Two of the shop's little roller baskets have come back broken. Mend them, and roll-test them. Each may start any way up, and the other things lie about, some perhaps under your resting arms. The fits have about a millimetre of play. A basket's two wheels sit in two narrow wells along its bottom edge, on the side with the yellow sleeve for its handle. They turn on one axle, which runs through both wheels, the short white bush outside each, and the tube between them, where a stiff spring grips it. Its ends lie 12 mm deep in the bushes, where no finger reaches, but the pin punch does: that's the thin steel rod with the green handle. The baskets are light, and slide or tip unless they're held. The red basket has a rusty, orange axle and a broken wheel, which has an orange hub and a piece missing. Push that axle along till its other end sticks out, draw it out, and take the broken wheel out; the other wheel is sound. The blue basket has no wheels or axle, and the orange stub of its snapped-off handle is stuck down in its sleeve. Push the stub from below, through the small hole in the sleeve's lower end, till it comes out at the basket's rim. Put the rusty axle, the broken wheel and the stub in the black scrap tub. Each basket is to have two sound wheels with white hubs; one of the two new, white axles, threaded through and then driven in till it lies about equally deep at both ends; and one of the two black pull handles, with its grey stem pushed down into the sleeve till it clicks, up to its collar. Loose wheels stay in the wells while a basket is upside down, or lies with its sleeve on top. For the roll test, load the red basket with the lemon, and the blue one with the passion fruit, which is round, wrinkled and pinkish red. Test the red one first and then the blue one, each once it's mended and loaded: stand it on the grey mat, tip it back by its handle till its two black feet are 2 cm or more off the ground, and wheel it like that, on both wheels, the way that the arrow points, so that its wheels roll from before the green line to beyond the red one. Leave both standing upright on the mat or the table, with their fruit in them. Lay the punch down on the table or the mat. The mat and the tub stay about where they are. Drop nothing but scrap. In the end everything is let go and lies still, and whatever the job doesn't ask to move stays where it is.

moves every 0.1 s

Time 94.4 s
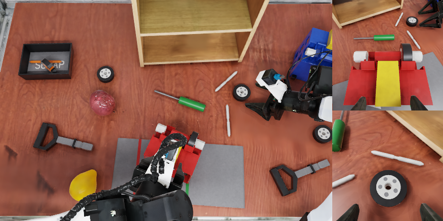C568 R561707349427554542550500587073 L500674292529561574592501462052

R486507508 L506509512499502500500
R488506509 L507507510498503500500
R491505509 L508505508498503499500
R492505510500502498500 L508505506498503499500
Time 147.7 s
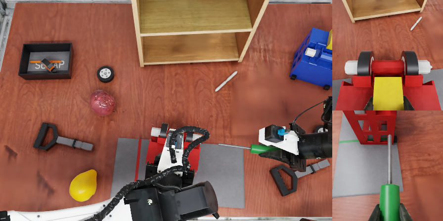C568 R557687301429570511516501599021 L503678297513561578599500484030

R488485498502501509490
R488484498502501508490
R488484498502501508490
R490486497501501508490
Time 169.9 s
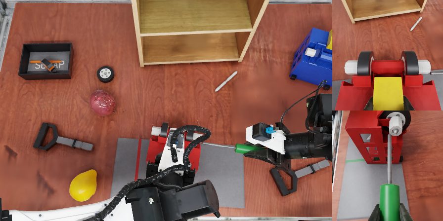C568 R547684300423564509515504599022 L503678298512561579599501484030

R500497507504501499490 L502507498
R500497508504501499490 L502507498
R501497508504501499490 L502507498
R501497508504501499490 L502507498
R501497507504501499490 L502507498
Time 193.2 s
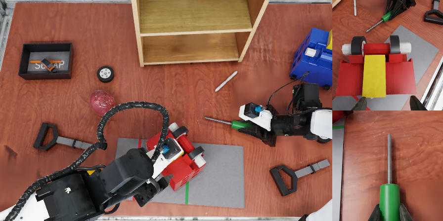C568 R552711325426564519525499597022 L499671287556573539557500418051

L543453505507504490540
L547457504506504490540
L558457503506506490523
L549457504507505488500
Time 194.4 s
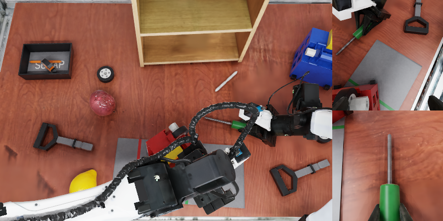C568 R552711325426564519525499597022 L528675285551580530548502412094

R501501500500500500524 L556474504506505484500
R501501500500500500524 L557475504506505484500
R501500500500500500521 L565480503506506484500
R499502495 L556478502506505484500
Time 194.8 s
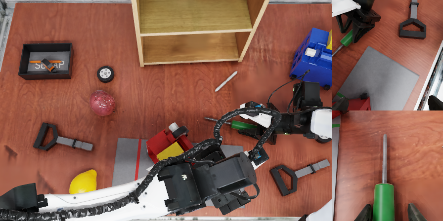C568 R552711326427565521525497597044 L538681285550582528546503411094

R499501494 L554480502505505484500
R499501494 L556481502505505483500
R499502494 L564485503505506483500
R499502495 L556482501505506483500
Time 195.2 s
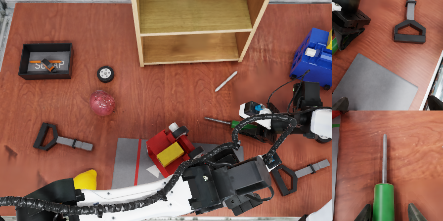C568 R552711326427565521525497597045 L546688285549583527544503410094

R499502495 L554485500505506484500
R499502495 L555486500504506483500
R499502495 L562490500504507483500
R499502495 L554486500504507483500
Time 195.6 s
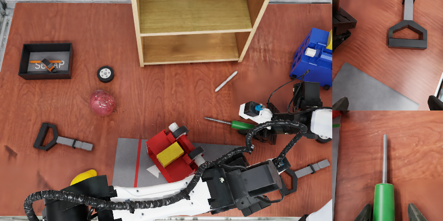C568 R552711326427565521525497597045 L553697285548584526543503410094

R506496493 L552489499504507483500
R512491493 L552487499504507483500
R515487494 L555488499504507483500
R515484498 L552488498504507483500
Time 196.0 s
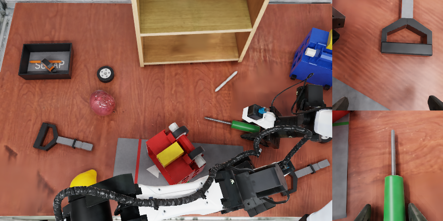C568 R554711323426565518524501597045 L557704285548584525542503409094

R512483502 L546481498504507483500
R512480505504500499500 L544476499505506483500
R512478508505500500500 L544472500505506482500
R512476510506500500500 L544472500505506483500
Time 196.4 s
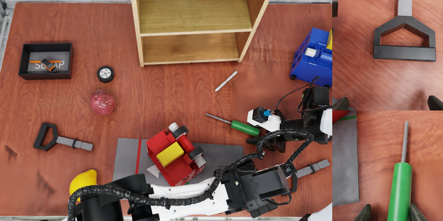C568 R558711319427567514524507597045 L561710285549584524541502409094

R511474513508500501500 L541474499504506484500
R510472516510500501500 L540474499504506484500
R509471518511500502500 L539474499504506484500
R508469520513500502500 L539474499504506484500
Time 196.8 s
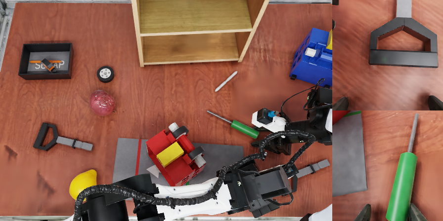C568 R561710317428568511524511596045 L563712285549584524541502409094

R508469521513500502500 L539475498504506484500
R506471522514500502500 L536475498504506485500
R504473523514500502500 L533474498504506486500
R502474523514500502500 L532475498504506486500
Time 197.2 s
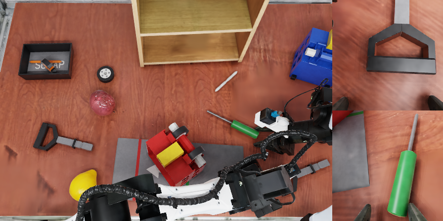C568 R562709316428568510524511596045 L564712285551583524541502409094

R502475524514500502500 L531474498504506486500
R502475524514500502500 L531474498504506487500
R502475525514501502500 L528475498504505487500
R501477522512501503500 L524477500503504488500
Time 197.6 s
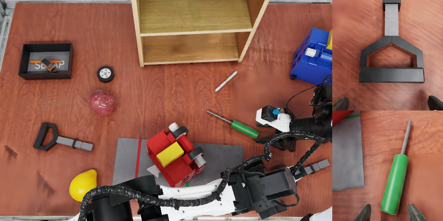C568 R563706319428568514524505597045 L569710284555580523537501407094

R500484515508501503500 L517482502503502491500
R498492508504500504500 L511486503502501493500
R498497503502500503500 L507489503501500495500
R498499502 L504494502
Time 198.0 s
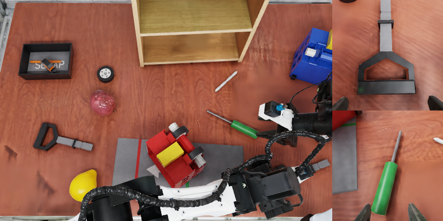C568 R562702322427566518524500597045 L572707284561576523535501406094

L501496502
L499497502
L499498501
R500502499 L499498501
R500502499 L499498501
R500502499 L499498501
R500502499 L499498501
R500502499
R500502499
R500502499
R500502499
R500502499
R500502499 L503499503
L508499506
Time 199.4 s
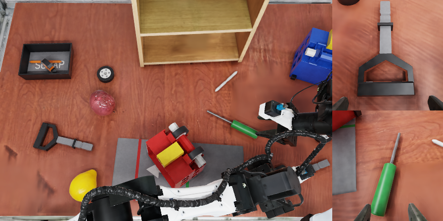C568 R562702322426565519524499597045 L573705284562575523535501406094

L512503506
L511513505
L505529504499500504500
L499535503499500506500
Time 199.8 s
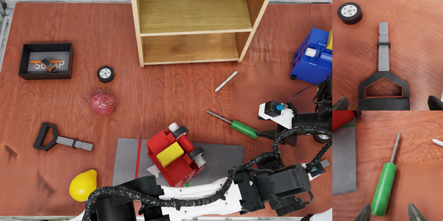C568 R562702322426565519524500597045 L578702285565572524535500406094

L499533503499500506500
L501525504499500504500
L504522505500500503500
L503523505500500503500
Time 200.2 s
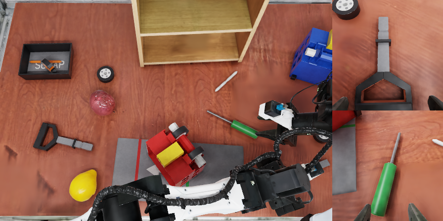C568 R562702322426565519524500597045 L579705286564573524535500406094

L503526504499500504500
L500526503499500504500
L498523503499500504500
L496521503500500504500
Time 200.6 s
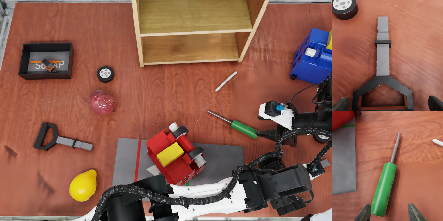C568 R562702322426565519524500597045 L580707286564573523535500406094

L497520502500500504500
L497520502500500504500
L496520502500500504500
L496518502500500504500
L497511502
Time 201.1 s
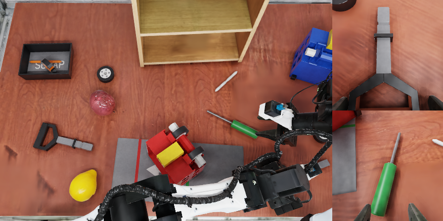C568 R562702322426565519524500597045 L580710286562575523535500406094

L498505501
hold
hold
L500499501500500500460
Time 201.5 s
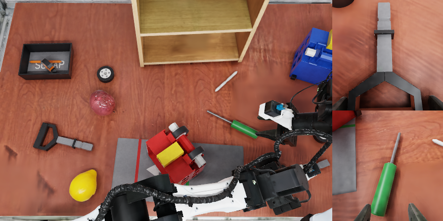C568 R562702322426565519524500597045 L579712287561575523535501406084

L500499500500500500460
L500500500500500500460
L500500500500500500460
L500500500500500500460
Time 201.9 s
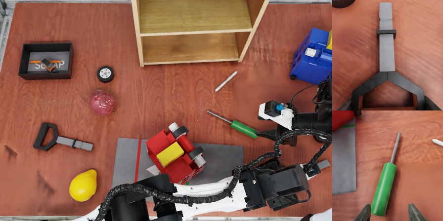C568 R562702322426565519524500597045 L579712287561575523535501406076

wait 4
L499487500
L498474500
L487464500500500501490
L477455500501501502490
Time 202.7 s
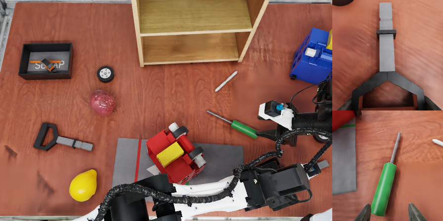C568 R562702322426565519524500597045 L577711287559578523535502406076

L468447501501501502490
L476448501
L476448501502501499490
L473454500502502500490
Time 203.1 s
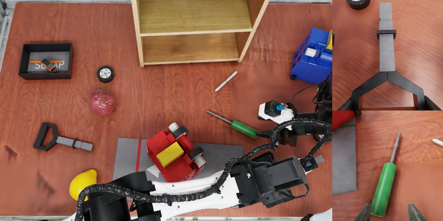C568 R562702322426565519524500597045 L570699288556579523534504406076

L464457498501502503490
L471462499
L471459499501502501490
L468460498501503501490
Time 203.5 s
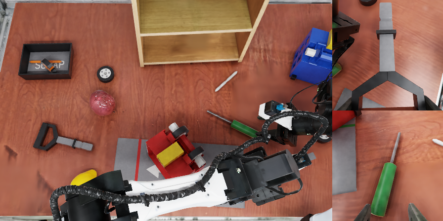C568 R562702322426565519524500597045 L561691288553582523533506406076

L461460497501503503490
L469464498
L468464498501502501490
L464467497500503502490
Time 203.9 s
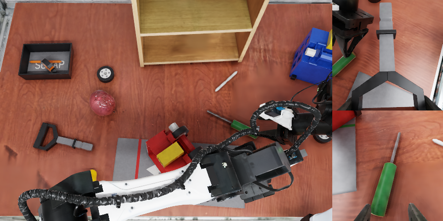C568 R562702322426565519524500597045 L552683289550583523531508405076

L457468496499503503490
L466470497499503502490
L465469497500503501490
L463471495499503502490
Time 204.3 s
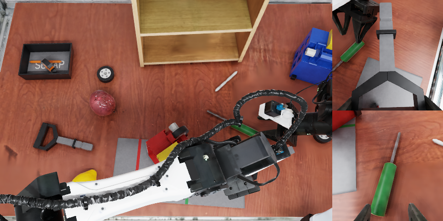C568 R562702322426565519524500597045 L542676289547585522529508405076

L456471495499504504490
L464474495499503502490
L463475495499503502490
L460479493498504503490
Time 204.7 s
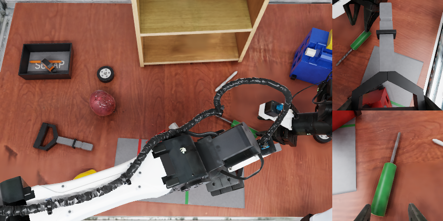C568 R562702322426565519524500597045 L532669290545587521527509404076

L454478494497504504490
L462481494498503502490
R496493498500498500500 L461481493498504502490
R492486496500496499500 L459483491497505502490
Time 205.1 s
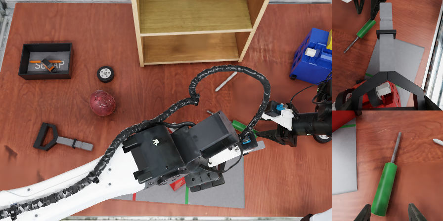C568 R562703321426565518524501597045 L521663291542589519525508404076

R489480496501495499500 L453482492496505503490
R490479499503495499500 L461484493497504502490
R486469500505493499500 L461485491496504501490
R482462499505491499500 L459488489496505501490
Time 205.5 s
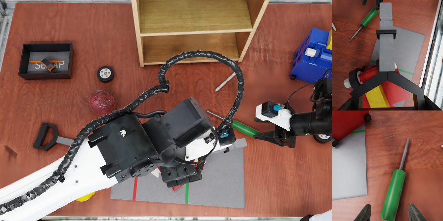C568 R559699319425565512519503598045 L510658292540590516523507403076

R476455496505489498500 L453488490495505501490
R481462496504491499500 L461490490496505500490
R480464493503491499500 L462491489496506499490
R477466490502489499500 L461494488495506499490
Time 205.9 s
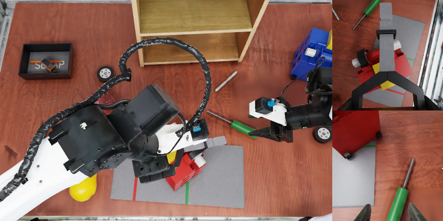C568 R552689318425566506509502600045 L498655292540591514522505403076

R471462489502487499500 L454495488494506499490
R478466492503490499500 L464495488495506499490
R478467491503490499506 L465497486496507498490
R475469488503488499506 L463501486495507497490
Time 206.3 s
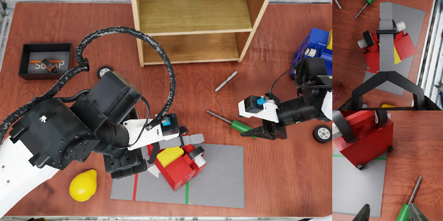C568 R545683316425566498499502600048 L487653293540591512521503402076

R469465487504485499500 L457503486494507496490
R476470490504488499500 L466501486496506496490
R477473489503489499500 L470504484496508494490
R475476487503488499500 L469508484496508492490
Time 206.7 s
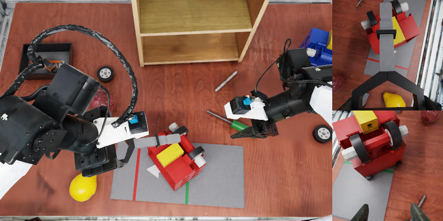C568 R536675312427567487484501599050 L472654294543590509521500402076

R469475486503486499500 L463512486496507491490
R476479490503489500500 L473508485497507492490
R477484491502489499500 L479511483499509491490
R475489490501488499500 L479515484499508489490
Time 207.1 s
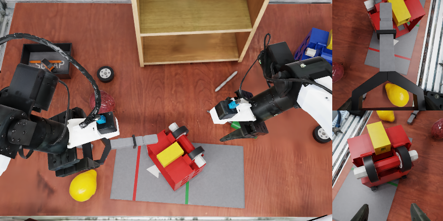C568 R527670308430568479471500596050 L460658294547588508521498402076

R468490488501485499500 L473521485499506487490
R475491490501488500500 L482515487499506489490
R476494491502489499500 L490518487501508488490
R477497491502489499500 L495521487503508487490
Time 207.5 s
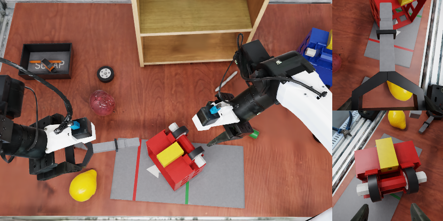C568 R519669304434569469458501591050 L450665293552585508520497402076

R475498491502488500500 L494525488502505487490
R477498493502490500500 L496520492504504488490
R484497496502492500500 L502511494505504489490
R486497497502494501500 L504509494504504490490
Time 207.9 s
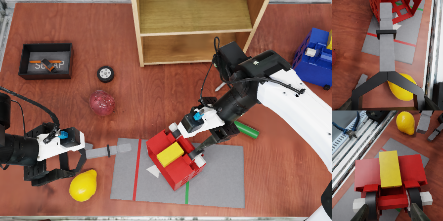C568 R512670302438569463450502586050 L445673292556582509519498402076

R488498497502494501500 L505508494502503490490
R489499497502495501500 L506508493501502490490
R489499498503495501500 L507507493500501490490
R489498498503495501500 L508507492499501491490
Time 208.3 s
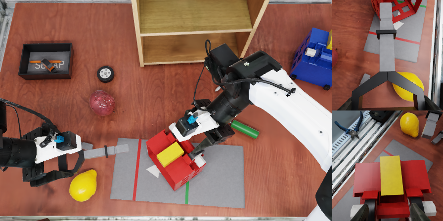C568 R510672300441569459446503584050 L443676293558581512518502402076

R489498499503495501500 L508506492499501491490
R489498500503495501500 L507506492498500491490
R491498500503496501500 L508505492498500490490
R493497501503497501500 L509503492497500491490
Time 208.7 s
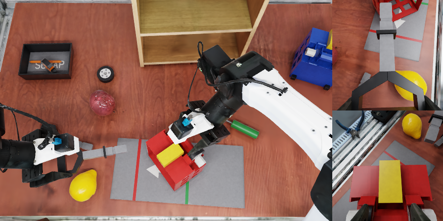C568 R508673299442570458443503582050 L442678293559580513518503402076

R495495501503498502500 L511500492497501491490
R496495502503498502500 L512498491497500492490
R496495501502499502500 L512498491497500492490
R496495502502499502500 L512498491497500492490
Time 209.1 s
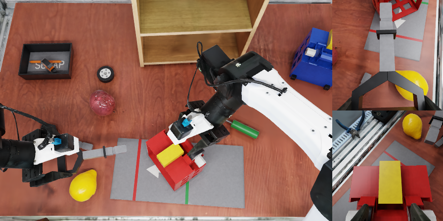C568 R508673299442570458443502582050 L442679293560579513517503402076

R496496501 L512498491497500492490
R496496501 L510497491497500493490
R498498500 L508497493498500494490
L505497495499500496490
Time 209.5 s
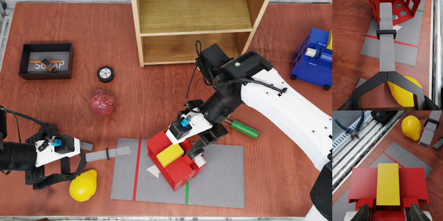C568 R507672300442570458442500581050 L444678292564576511517500402076

L503498497
hold
hold
hold
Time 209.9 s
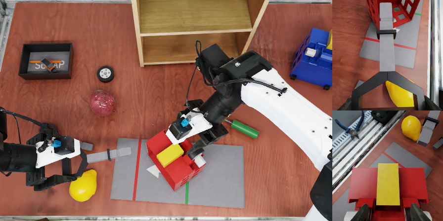C568 R507672300442570458442500581050 L445678291565575511517499402076

hold
R497502498
R494504496
R492507494
R492509491
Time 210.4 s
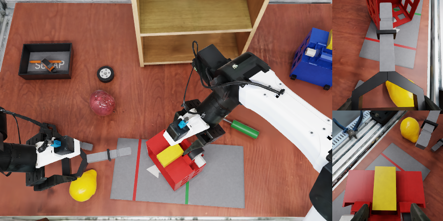C568 R505672299442570459441498581050 L445678291565575511517499402076

R494511490497502498500
R494510490497502498500
R496507493498502499500
R497506493
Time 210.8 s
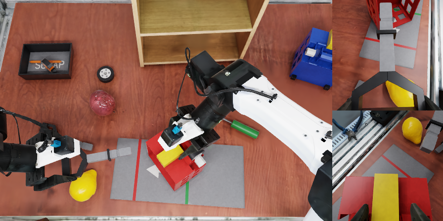C568 R503675297442570458441499580050 L445678291565575511517499402076

R497506493498502499500
R497506493498502499500
R496505492
R497506492
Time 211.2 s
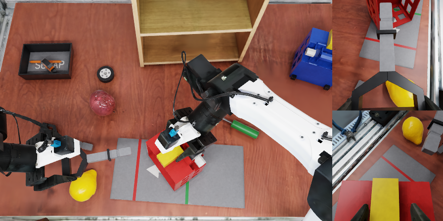C568 R501677296442570458441499581050 L445678291565575511517499402076

R497505492
R499503494
R501502496
R502502497
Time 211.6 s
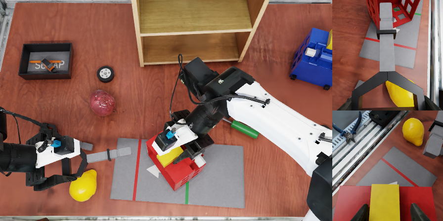C568 R500677295442569458441500581050 L445678291565575511517499402076

R503502496
R503502496
R503502496
R503502497
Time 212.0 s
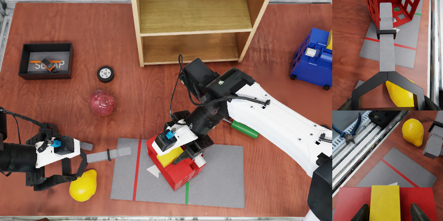C568 R499677295441569458442500581050 L445678291565575511517499402076

R504501498
R503501499
R503501499
R503501500
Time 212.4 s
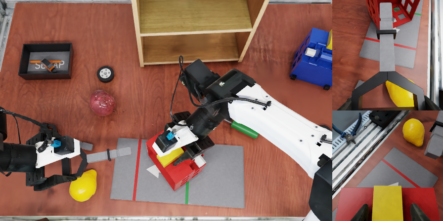C568 R500677295441569458442500581050 L445678291565575511517499402076

R502501500
R502501500
R502501500
hold
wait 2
